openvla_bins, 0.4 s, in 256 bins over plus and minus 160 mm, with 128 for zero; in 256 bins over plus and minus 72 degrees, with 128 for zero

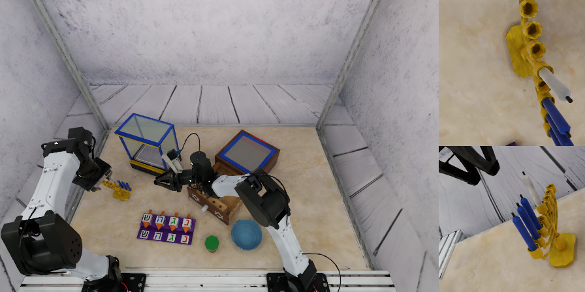R -229 129 855, -99 12 4, -1 -37 93, 23. L -414 131 810, -5 49 87, 51 -73 45, 39. Camera 879, 0 -65 -76

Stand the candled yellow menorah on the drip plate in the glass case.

128 128 128 128 128 128 66 117 168 130 163 138 167 110
